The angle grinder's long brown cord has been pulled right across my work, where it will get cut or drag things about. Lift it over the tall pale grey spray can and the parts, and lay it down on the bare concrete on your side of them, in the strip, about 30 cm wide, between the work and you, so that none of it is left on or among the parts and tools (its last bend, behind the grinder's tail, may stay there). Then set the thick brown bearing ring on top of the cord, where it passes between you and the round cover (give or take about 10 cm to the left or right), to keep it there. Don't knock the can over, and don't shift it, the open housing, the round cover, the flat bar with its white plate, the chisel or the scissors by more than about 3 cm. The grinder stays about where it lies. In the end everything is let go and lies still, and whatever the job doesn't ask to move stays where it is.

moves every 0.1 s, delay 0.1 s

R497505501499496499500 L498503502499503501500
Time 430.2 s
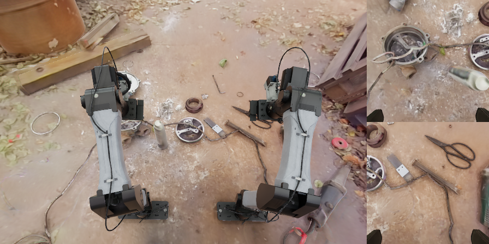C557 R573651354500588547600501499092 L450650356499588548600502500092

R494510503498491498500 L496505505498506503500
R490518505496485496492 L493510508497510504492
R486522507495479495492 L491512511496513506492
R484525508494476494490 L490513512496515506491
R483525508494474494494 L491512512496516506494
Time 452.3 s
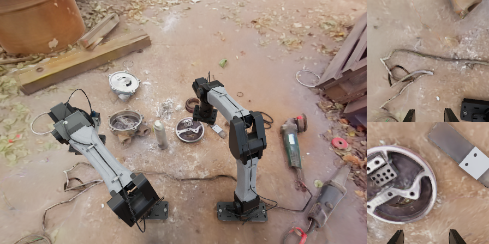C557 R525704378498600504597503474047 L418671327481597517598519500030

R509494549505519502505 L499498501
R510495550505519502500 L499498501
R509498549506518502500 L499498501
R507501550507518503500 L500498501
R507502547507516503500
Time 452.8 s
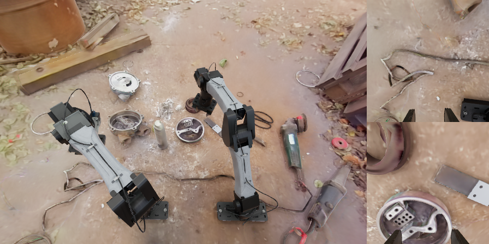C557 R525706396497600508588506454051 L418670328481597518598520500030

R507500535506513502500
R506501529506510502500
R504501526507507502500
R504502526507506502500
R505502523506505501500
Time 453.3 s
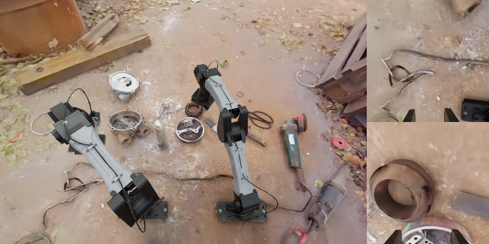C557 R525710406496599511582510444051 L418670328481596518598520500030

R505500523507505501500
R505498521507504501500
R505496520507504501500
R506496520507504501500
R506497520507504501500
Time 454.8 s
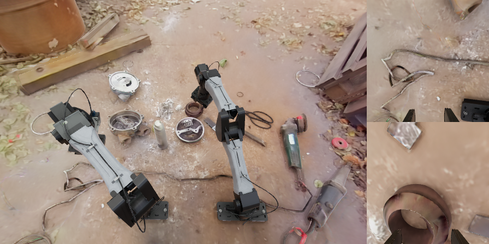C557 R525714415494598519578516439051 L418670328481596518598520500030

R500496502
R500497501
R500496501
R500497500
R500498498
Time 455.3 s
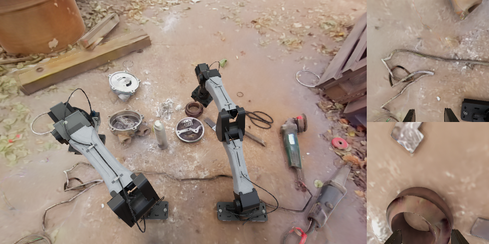C557 R525714416494598520578517439051 L418670328481596518598520500030

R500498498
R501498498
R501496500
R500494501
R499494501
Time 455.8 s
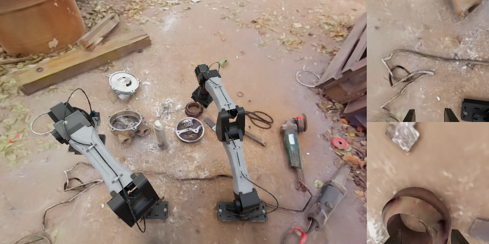C557 R525715415495598519578516439051 L418670328481596518598520500030

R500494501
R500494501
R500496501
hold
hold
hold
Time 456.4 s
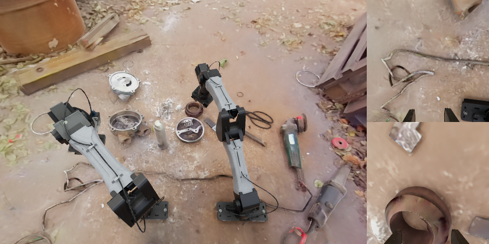C557 R525714415495598520578517439051 L418670328481596518598520500030

R500502497499494498500
R500504495497488497500
R501507492496483496500
R501509493496480495500
R501520492495479495500
R501526492495480495500
R501527492494484496500
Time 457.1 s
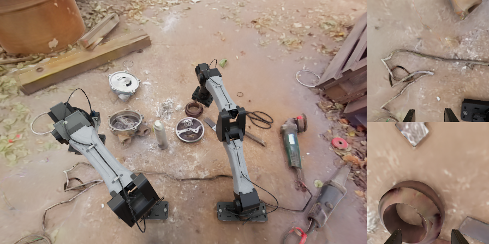C557 R526714414495598517588512454051 L418670328481596518598520500030

R501526493494488497500
R501524496496491498500
R501527496495494498500
R501529494494495498500
R501529494494495498500
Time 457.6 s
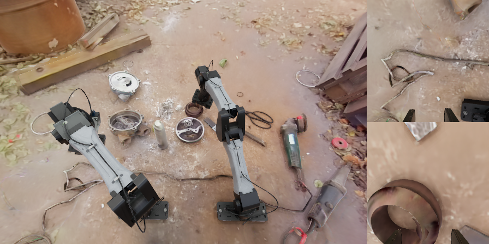C557 R526717413496599516593510464051 L418670328481596518598520500030

R501532494494495498500
R501535494493496498500
R501534493493496498500
R501532493493497498500
R501532493493498498500
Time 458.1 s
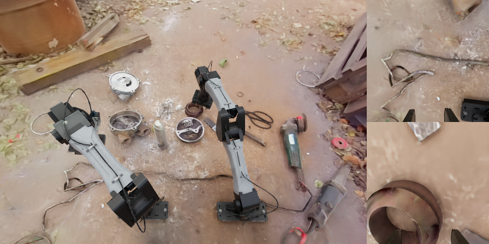C557 R526718413496599516594510467051 L418670328481596518598520500030

R501532493493498498500
R501532493493498498500
R501531493493498498500
R501527494494499499500
R501516496497499499500
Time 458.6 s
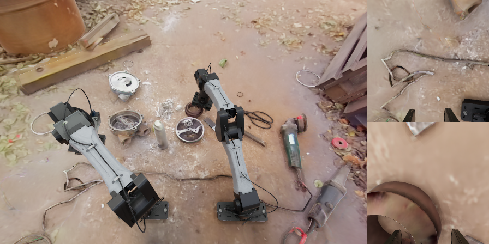C557 R526723412497599512594507467051 L418670328481596518598520500030

R500505498
hold
R500497501
R500497501
R500497501
R500497501
R500497501
R500497501
R500497501
R500497501
R500497501
R500498501
R500498501
R500497501
R500498500
R499498501
R500498500
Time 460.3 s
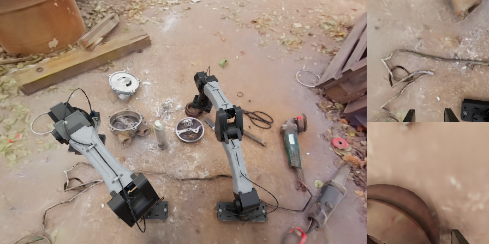C557 R526727411498599510595506468051 L418670328481596518598520500030

R500497500
R500498500
R500498500500500501460
R500498500500500501460
R501498499499500500469
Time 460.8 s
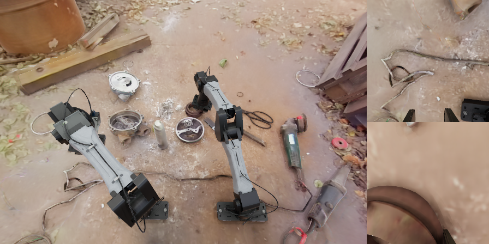C557 R526727412497599510595506468030 L418670328481596518598520500030

R500498499500500500472
R499497501501500500472
R499498500500500500472
R500498500
R500498501
R499497502
R499498501
R499498502
R499498502
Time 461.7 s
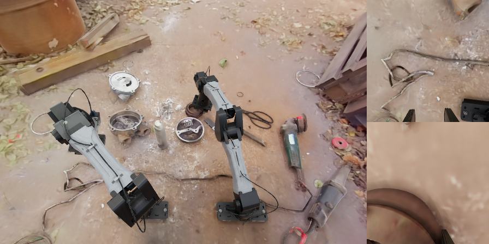C557 R526727411498600510595505468029 L418670328481596518598520500030

R499498502
R499498502
R498498502
R498498502
R499498502
R499499502
R499499502
R499486501502500501490
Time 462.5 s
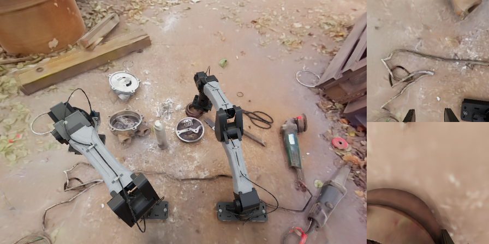C557 R527726411498600509595505468029 L418670328481596518598520500030

R500474500503500502490
R500455495505500502490
R500434492508500502490
R497432480509500502490
R496440468507500502490
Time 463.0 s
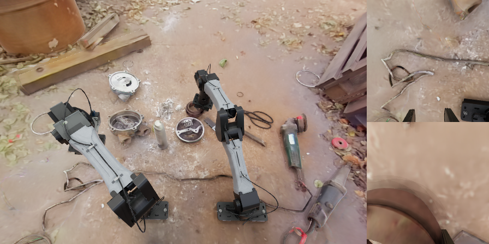C557 R527720410498599511595506468029 L418670328481596518598520500030

R494457459504500501490
R491478453500500500490
R490492450497501500490
R491496449497501500490
R494493463
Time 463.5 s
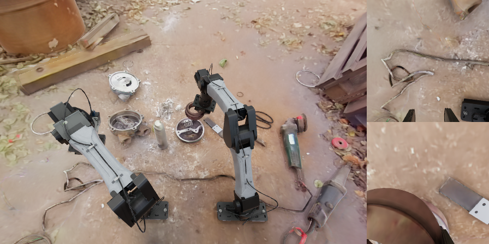C557 R525708394497599513595507470029 L418670328481596518598520500030

R495489464500502500490
R494489461
R494491452499502500490
R495492462
R495494463500502500490
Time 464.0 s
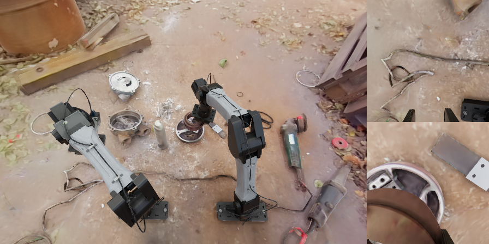C557 R523707379497599510595506469029 L418670328481596518598520500030

R496496459499502499490
R496497450498502499490
R496496461
R497497462499502499490
R497499459
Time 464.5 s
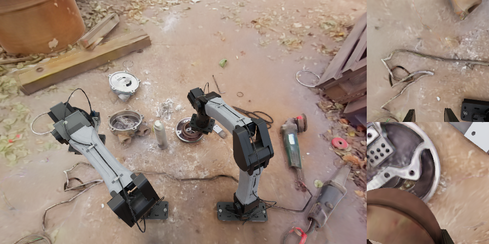C557 R521705365498600508595505470029 L418670328481596518598520500030

R497501451498502499490
R498500462
R498500463498502499490
R499502458497503499490
R498504449496502498490
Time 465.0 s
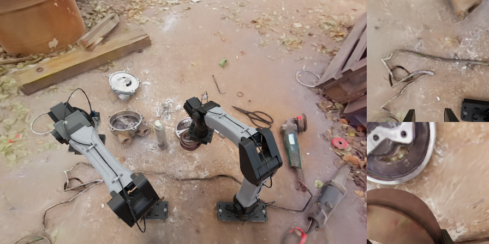C557 R518705352498600507595504470029 L418670328481596518598520500030

R500503459497502499490
R501503459497503499490
R502504456496503498490
R500505448495503498490
R502505459496503498490
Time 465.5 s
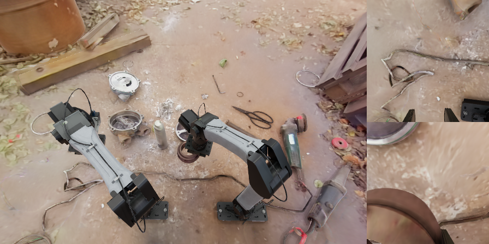C557 R516704337498600505595503470029 L418670328481596518598520500030

R502508459496504498490
R503511457496504498490
R502512454496503498490
R504511462496503498490
R505516473497504498490
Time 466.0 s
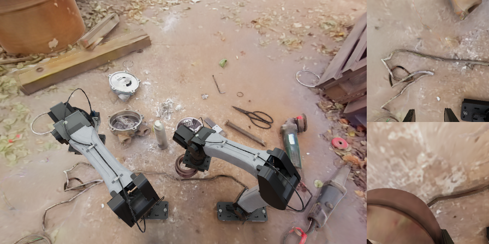C557 R514705322499600502596501471029 L418670328481596518598520500030

R506521481497504498490
R506524485497503498490
R507522487497502498490
R507520487497501497490
R508519487497501497490
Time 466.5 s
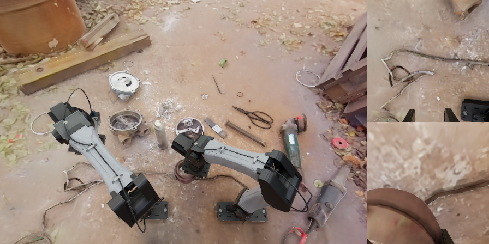C557 R513710318498600502595502468029 L418670328481596518598520500030

R507519487497501497490
R508520487497501497490
R508520487497501496490
R509518488496501496490
R509515489496501496490
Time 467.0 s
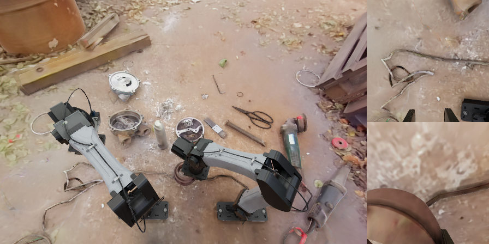C557 R513713317498600503595503468029 L418670328481596518598520500030

R509514489496500496490
R509514490496500496490
R510514490497500496490
R510513490497500496490
R508510491497500496490
R504505495
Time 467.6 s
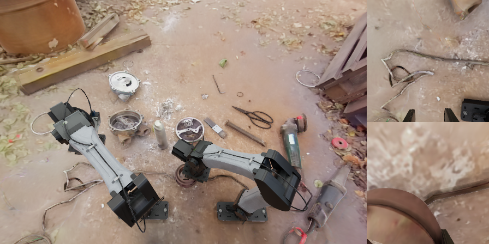C557 R514715315500600501595500468029 L418670328481596518598520500030

R502502497
R502501498
hold
hold
hold
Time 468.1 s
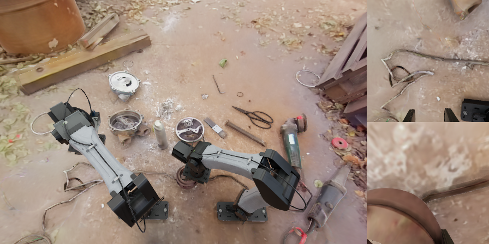C557 R515716314501600500595499468029 L418670328481596518598520500030

hold
R500506501
R500511502
R500513502
R501512502
R501511503
R501510503
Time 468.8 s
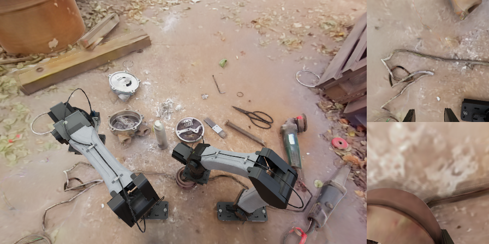C557 R515720314501600500595499468029 L418670328481596518598520500030

R502510503
R502509502
R501508502
R501505502
R501503502
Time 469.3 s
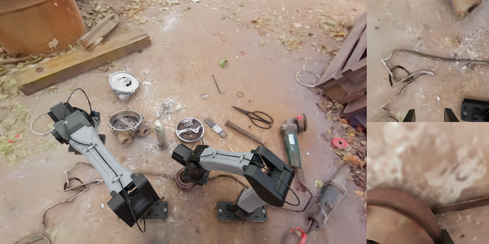C557 R515723314501600500595499468029 L418670328481596518598520500030

R501502503
R502502503
R502502503
R501502502
R501502502
R501501502
hold
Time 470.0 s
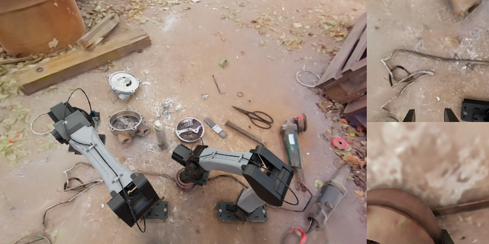C557 R514724314501600499595499468029 L418670328481596518598520500030

hold
hold
R500500501500500500520
R500500500500501500520
R500500500500501500517
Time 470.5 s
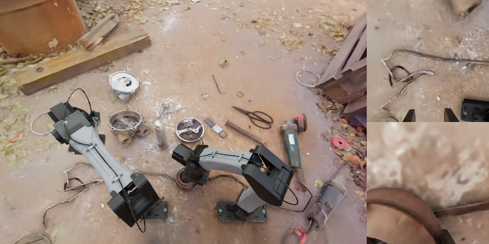C557 R515724315501600499595499468039 L418670328481596518598520500030

hold
hold
hold
R500487500
R500473500
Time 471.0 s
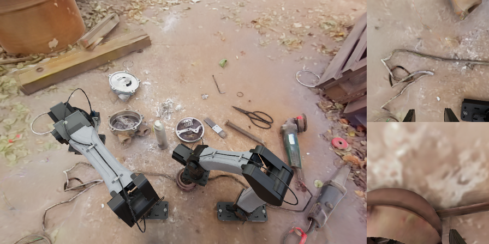C557 R515724314501600499595498468047 L418670328481596518598520500030

R498452502
R493437506504500504500
R500432509507499506500
R508434510510498507500
R522439511514495507500
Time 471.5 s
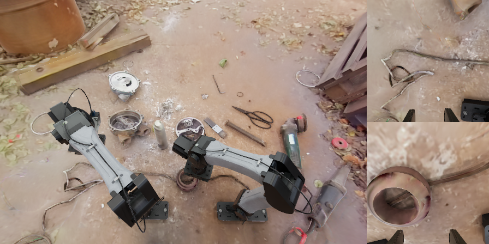C557 R517704314502600499595498468047 L418670328481596518598520500030

R532443513518493507500
R541447514521491507500
R544449515522490506500
R546450514523489505500
R546450513522487503500
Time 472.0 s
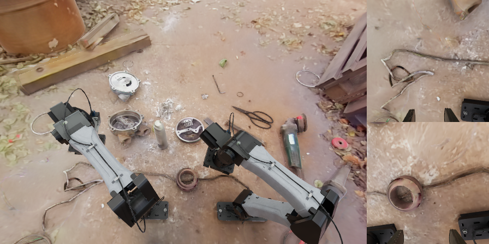C557 R531683318488597520594518472047 L418670328481596518598520500030

R530466508516488500500
R511482502508487499500
R500494498502489498500
R498496498500493499500
R498496498500496500500
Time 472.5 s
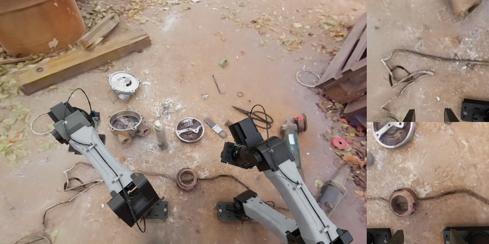C557 R542673321483592535596524483047 L418670328481596518598520500030

R498496499
R499496499
R499497500
hold
hold
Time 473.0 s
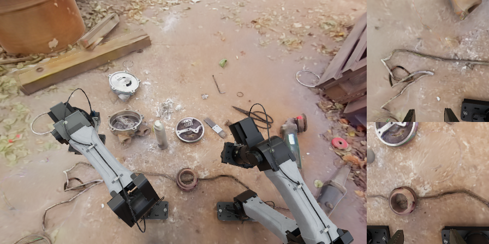C557 R541672321483592535596523486047 L418670328481596518598520500030

hold
hold
hold
hold
hold
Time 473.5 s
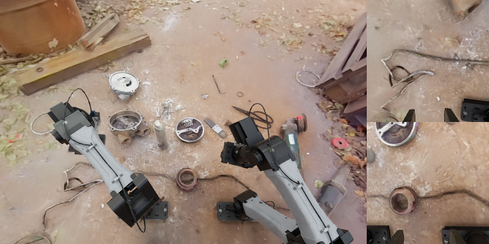C557 R541672321483592535596523486047 L418670328481596518598520500030

hold
hold
hold
hold
hold
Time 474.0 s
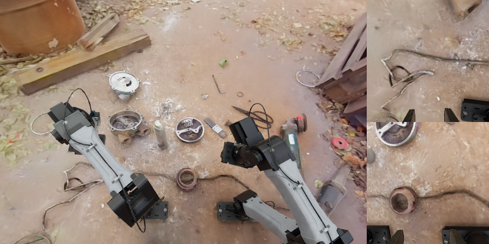C557 R541672321483592535596523486047 L418670328481596518598520500030

hold
hold
